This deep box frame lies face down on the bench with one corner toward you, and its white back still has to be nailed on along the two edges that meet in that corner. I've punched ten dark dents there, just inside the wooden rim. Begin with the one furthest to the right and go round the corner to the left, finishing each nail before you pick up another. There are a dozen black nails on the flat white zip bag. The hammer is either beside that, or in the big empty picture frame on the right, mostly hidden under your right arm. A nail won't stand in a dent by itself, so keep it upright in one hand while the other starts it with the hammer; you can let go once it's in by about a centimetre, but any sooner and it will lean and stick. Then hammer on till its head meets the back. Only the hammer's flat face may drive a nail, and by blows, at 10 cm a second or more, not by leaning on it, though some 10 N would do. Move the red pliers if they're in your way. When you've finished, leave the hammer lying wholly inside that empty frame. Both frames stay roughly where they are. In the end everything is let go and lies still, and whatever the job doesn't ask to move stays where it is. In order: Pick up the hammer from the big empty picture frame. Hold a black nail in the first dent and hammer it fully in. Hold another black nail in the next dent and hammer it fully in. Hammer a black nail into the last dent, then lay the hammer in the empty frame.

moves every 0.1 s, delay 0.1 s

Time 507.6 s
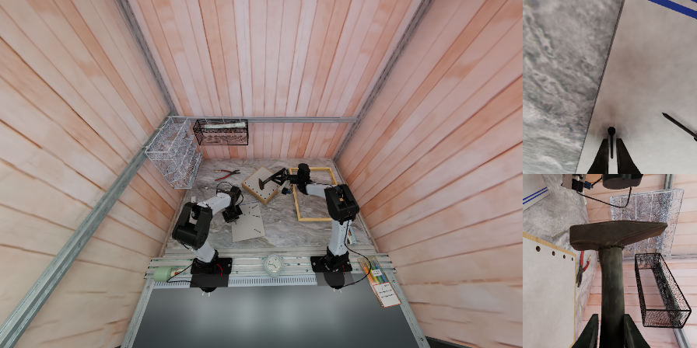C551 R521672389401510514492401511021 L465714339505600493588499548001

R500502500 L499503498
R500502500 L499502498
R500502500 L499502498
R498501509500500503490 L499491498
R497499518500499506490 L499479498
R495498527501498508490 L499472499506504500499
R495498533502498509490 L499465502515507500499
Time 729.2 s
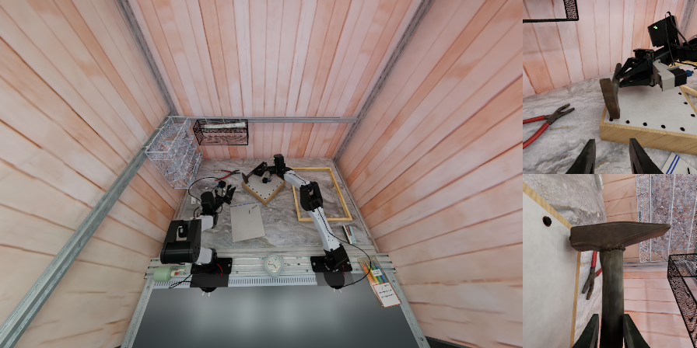C551 R493688415402519502481403514021 L464676377551513585586499449029

R499556499
R500570499497501498490
R501547499494503496490
R502524498492504493490
R502503498490504492490
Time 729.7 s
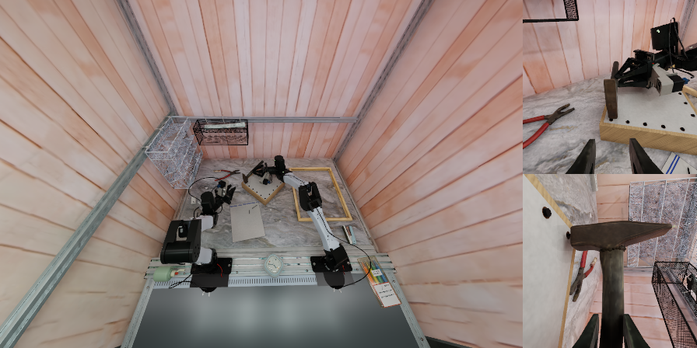C551 R492688415401512500488401504021 L464676377551513585586499449029

R502482497490504492490
R502461498492504492490
R502439496495503494490
R501440496498502497490
R501448494
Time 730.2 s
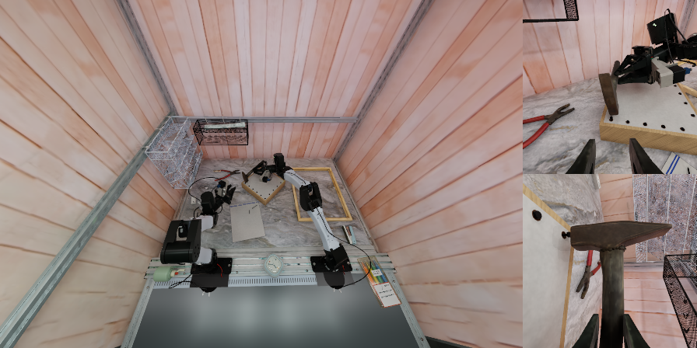C551 R492682416402520502481403515021 L464676377551513585586499449029

R501463492
R501474493
R500476494
R500475494
R500475495503500501490
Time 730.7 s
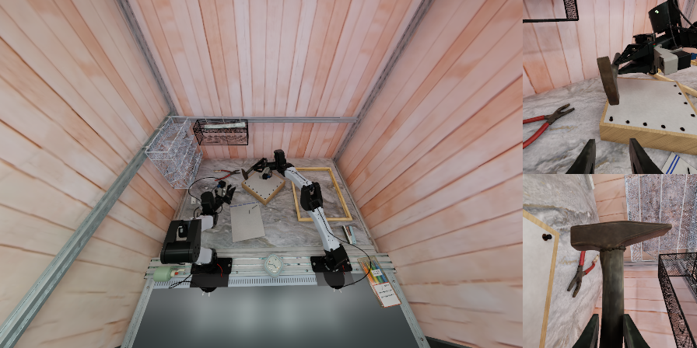C551 R493679416402521502480404517021 L464676377551513585586499449029

R499477495504500501490
R499486496
R498500498
R498512500
R499516502
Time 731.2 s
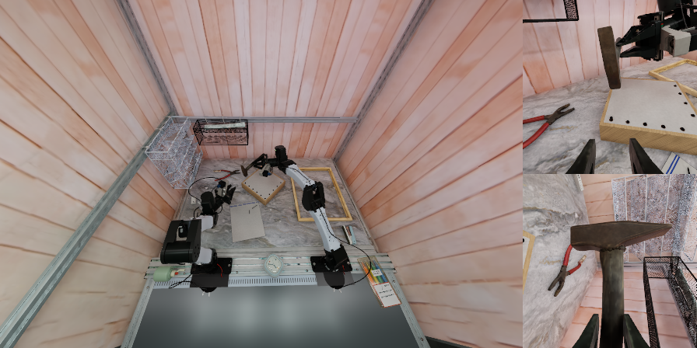C551 R492669414402519503482402511021 L464676377551513585586499449029

R500515502
R500513503
R500512502
R500510502
R500510502
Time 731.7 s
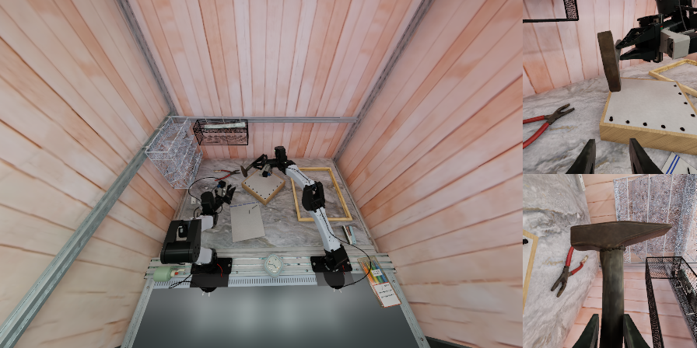C551 R493670414402519503481403512021 L464676377551513585586499449029

R500510502
R500509502
R500508502
R500504501
hold
R501496500
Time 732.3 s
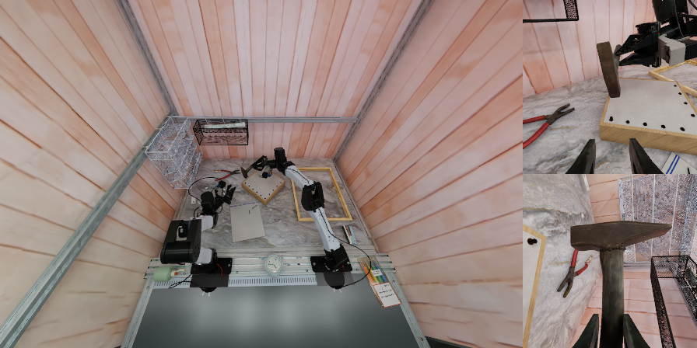C551 R492674414402520503480403514021 L464676377551513585586499449029

R501495500
R501495500
R501496500
R500496500
R501496500
R501496500
R500496500
R498490500503501504490
R496483501505502507490
R496498501504502507490
R497504501504501506490
R497508501506501505490
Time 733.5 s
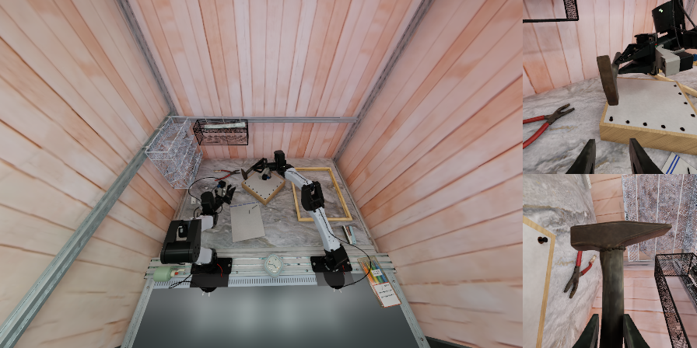C551 R492680415402518504483403515021 L464676377551513585586499449029

R497516501505501504490
R497527501504500503490
R497536501
R496546501
R497556500
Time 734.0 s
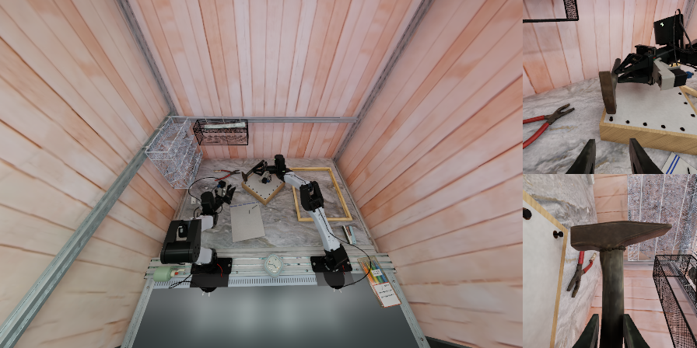C551 R492687415401514505487401508021 L464676377551513585586499449029

R497559499
R499533499496501498490
R499511499493502495490
R500490499491503493490
R500469499492503493490
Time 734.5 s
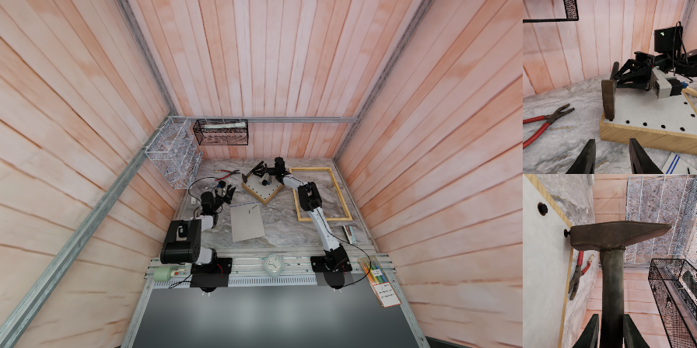C551 R491688415401510504491401505021 L464676377551513585586499449029

R500448499494503494490
R500427499497502496490
R499429499
R499453498503501500490
R500487496503501501490
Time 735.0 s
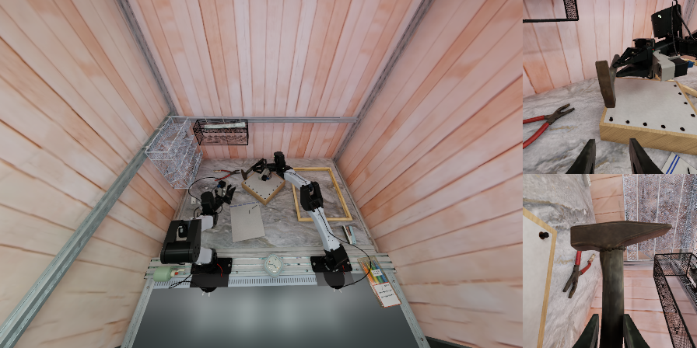C551 R492677416401515504485402511021 L464676377551513585586499449029

R499517497
R499535498
R498536500
R497537503503501501490
R496547503
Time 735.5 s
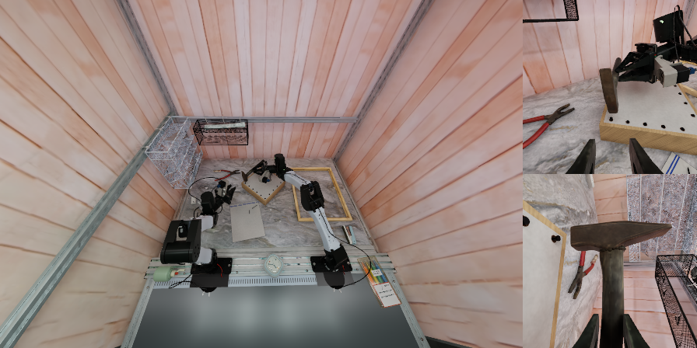C551 R492685415401515504486402510021 L464676377551513585586499449029

R497557502
R497561501
R499533500498502497490
R499510500495503495490
R500490500492503493490
